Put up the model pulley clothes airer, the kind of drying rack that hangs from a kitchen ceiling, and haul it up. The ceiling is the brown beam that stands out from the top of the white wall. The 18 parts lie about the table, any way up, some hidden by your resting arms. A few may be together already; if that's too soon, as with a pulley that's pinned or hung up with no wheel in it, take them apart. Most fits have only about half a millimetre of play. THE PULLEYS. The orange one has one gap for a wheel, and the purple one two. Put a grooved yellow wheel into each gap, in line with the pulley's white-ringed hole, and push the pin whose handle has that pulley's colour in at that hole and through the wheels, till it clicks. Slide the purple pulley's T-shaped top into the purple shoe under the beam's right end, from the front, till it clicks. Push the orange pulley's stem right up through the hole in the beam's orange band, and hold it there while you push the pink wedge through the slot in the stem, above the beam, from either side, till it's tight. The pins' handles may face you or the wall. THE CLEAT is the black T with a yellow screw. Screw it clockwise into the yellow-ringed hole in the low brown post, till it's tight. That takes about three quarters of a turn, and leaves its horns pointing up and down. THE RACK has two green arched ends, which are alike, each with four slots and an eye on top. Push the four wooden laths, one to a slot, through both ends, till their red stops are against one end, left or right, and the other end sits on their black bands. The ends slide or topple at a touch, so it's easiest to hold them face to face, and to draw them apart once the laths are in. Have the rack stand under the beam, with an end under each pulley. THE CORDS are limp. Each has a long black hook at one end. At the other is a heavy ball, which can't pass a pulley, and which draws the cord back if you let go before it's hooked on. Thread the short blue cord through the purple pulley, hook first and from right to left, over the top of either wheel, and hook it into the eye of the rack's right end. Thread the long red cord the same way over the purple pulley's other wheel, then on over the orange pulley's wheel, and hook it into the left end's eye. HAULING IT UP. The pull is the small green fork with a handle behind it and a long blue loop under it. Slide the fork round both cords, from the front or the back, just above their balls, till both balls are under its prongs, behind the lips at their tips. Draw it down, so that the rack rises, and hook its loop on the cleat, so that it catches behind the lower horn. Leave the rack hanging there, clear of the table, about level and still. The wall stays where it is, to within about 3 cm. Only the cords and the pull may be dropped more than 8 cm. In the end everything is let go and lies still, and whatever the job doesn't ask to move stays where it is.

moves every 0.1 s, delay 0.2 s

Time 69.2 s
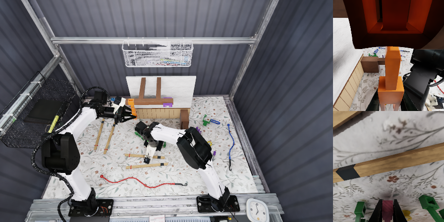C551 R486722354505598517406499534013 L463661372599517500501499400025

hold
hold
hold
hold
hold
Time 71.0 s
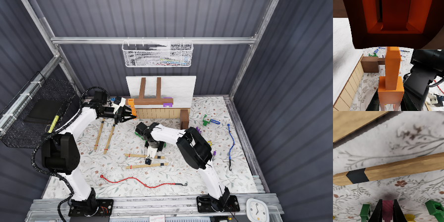C551 R487723354506599516406501533013 L463661372599517500501499400025

R499504501
R499504501
R499503501
hold
hold
hold
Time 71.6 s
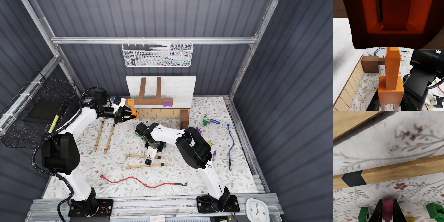C551 R487724354506599516406501533013 L463661372599517500501499400025

hold
R500499500500501500517
R500499500500501500517
R500499500500500500514
hold
hold
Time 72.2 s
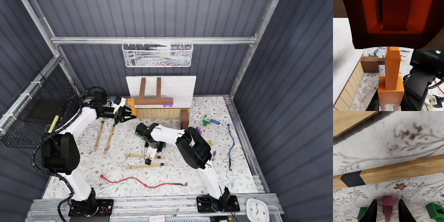C551 R487724354506598516406500533029 L463661372599517500501499400025

hold
R500499499 L495505495499498499490
R500498499 L490509490499496499490
R499494497 L477507494497493497490
R499491496 L466498503497490495490
R498483495 L459491512497488494490
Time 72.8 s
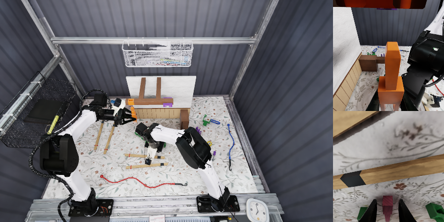C551 R487724354506598516406500533029 L462663369599516501502497400025

R497475495 L458491511496488493490
R495462494 L466492510495490494490
R493450493 L471493510495491495490
R499444488502510506507 L476497510492491496490
R506441483502521511507 L477502509490490497490
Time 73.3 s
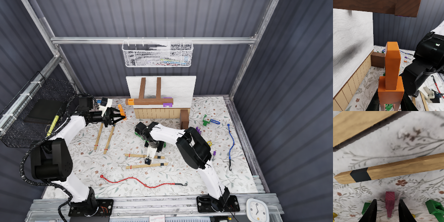C551 R487721353508599514406503533029 L447662373598510516517490402025

R513451482501531515500 L484511505486490498490
R517465481500536516500 L489517502483490499490
R515480482497539517500 L499525497481491502490
R509487487497540519500 L505531495480491505490
R502487493497541521500 L509536491480493508490
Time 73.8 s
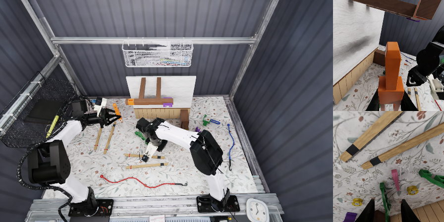C551 R492706346502599516421492561035 L442665373597510524526471408025

R497484496497541522500 L513540486479494510490
R491481499495541523500 L515543484478496512490
R490481500493541523500 L516545484478497514490
R488482501492540523500 L516546485479498515490
R488482500491540523500 L516548484479499517490
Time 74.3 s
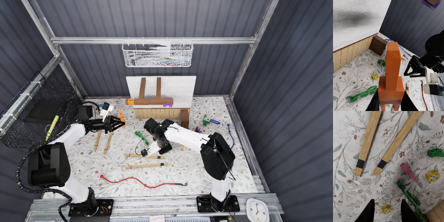C551 R496705344493599513457485589035 L447675368595522523531454417025

R486481500491539524500 L516550484479500518490
R485480501491539524500 L515552485479501519490
R485479503491539525500 L514553486479502519490
R484478504491539525500 L512552487480503520490
R484478504491539525500 L511548488482504521490
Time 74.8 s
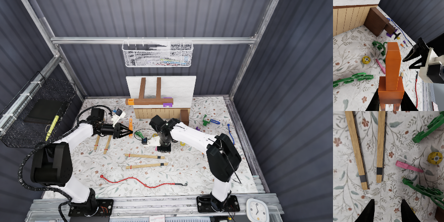C551 R495703344481598510507491599035 L456687361590541512536442427025

R483477505492539525500 L511547487482504521490
R482477506492539525500 L511546486483505521490
R482476508493540525500 L509545485483505521490
R481475510493540525500 L506541487485505519490
R480474511493539526500 L503536488487504518490
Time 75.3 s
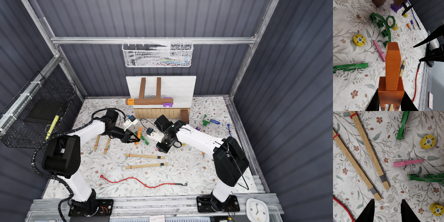C551 R494701343467594513557509582035 L465702355580560493543436436025

R477473514492539527500 L498527491490502514490
R475472516491538528500 L494521494493500511490
R472471520489537529500 L492516496495499508490
R470470522488535529500 L493515497496499507490
R465471526487534530500 L493514498496499506490
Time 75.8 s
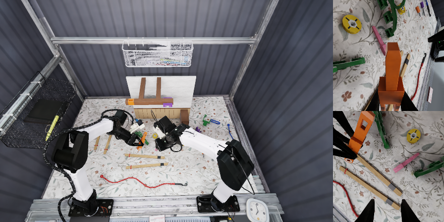C551 R490699346458588520585530543035 L467707353573567485547436439025

R461475529486533530500 L493514498496499506490
R454485529489526526500 L495512498496499505490
R450491528492520523500 L496508498497500503490
R454492524498512519500 L498503500
R459491521502507516500
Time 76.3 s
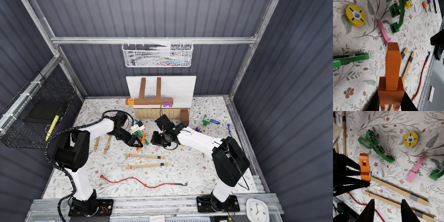C551 R482701353450583524586552500035 L466710352569570483550436442025

R467483516505502514500
R473477514507501512500
R478473513507500511500
R479473511507499511500
R481474511507499510500
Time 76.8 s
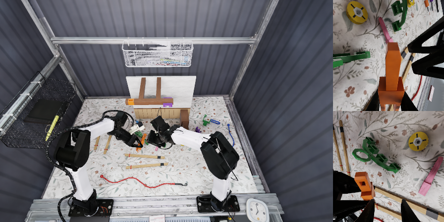C551 R477705355447581524583556492035 L465710352569570483551436442025

R481476510507498510500
R483478508506498508500
R488483506505498507500
R493489503503499504500
R498495501
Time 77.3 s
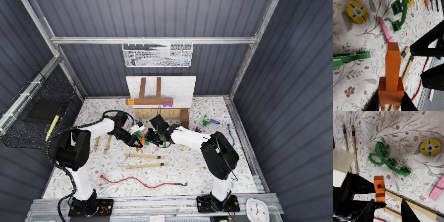C551 R473700358442576528579562496035 L465711352569570482550436442025

R500497500
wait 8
R499502501499500502500
R497505502499501503500
R494508503499500503500
R493512504
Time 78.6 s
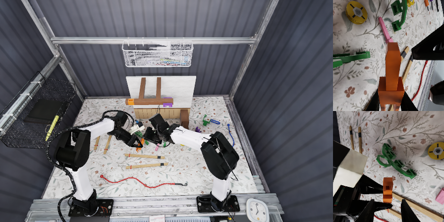C551 R471699359440574528577564497035 L465711352569570482550436442025

R493516503
R493519503
R493523502
R492523503
R494519503
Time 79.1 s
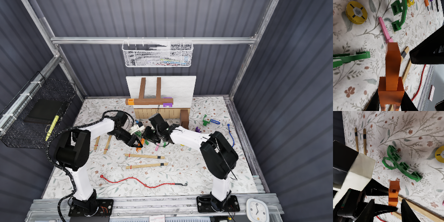C551 R469699360438573529575566497035 L465711352569570482550436442025

R494516504
R494515504
R494514504
R495514503
R497514502
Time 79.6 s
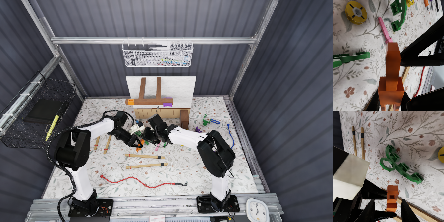C551 R468701360438573529575566497035 L466710352569570482550436442025

R497513502
R497513502
R497513502
R498512502
R499507501
hold
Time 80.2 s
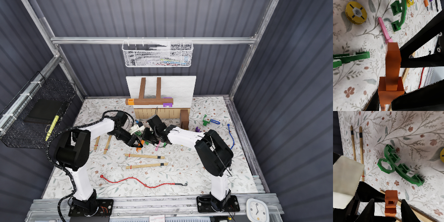C551 R467704360438574528576565496035 L466710352569570482550436442025

hold
hold
hold
hold
hold
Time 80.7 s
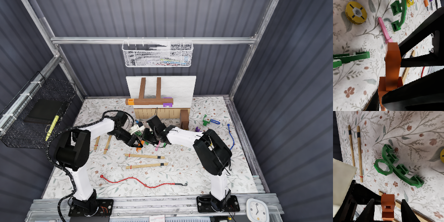C551 R467705361438573528576565496035 L466710352569570482550436442025

R501500501
hold
hold
R501501500500501499465
R502501500500501499465
R501500500501500500485
R501500500501500500486
R500500500501500500486
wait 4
L500500500500500500517
L500500500500499500517
L500500500500500500515
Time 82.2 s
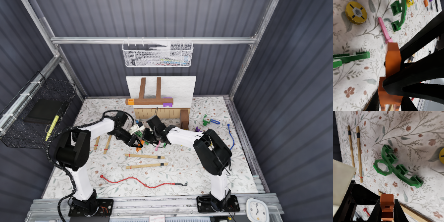C551 R467705361439574528576565496015 L465710352569570482550436442025

R502501498
R503503498
R503503498
R503501499 L499500500
R502501499 L498500500
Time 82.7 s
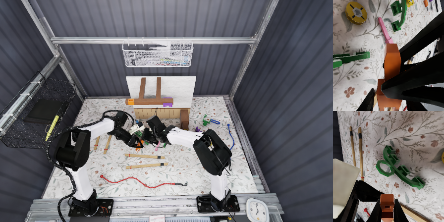C551 R467705361438573529575566497015 L465710352569570482550436442040

R502501499 L495497501
R502501499 L493494501500500500500
R502501499 L488489502
L483484502
L481480501
L480478500
L486483497
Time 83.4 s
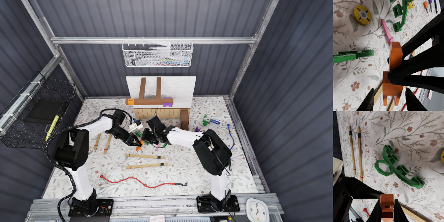C551 R467705361438573529576565497015 L462707355569570484551436442040

L492488494
L496493493
L498493494
L498493496
L498493497
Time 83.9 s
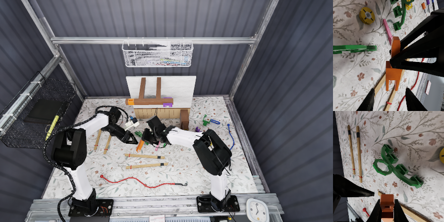C551 R467705360439574528576565496015 L458705355569570482551436443040

L499494498
L499494499
L499494500
L500496501
hold
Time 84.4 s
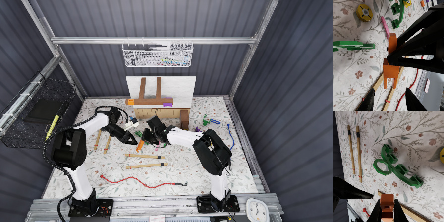C551 R467705360439574528576565496015 L458704354569570482550436442040

hold
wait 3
R503496493502495496490
R507494486503490492490
R509492481505486490490
R508490479506484489490
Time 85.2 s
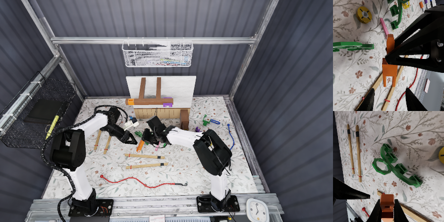C551 R468705359440575527578562499015 L458703354569570482550436442040

R507490478506483489490
R507491478506483488490
R508490479506483488490
R507488481506483489490
R507487481507483489490
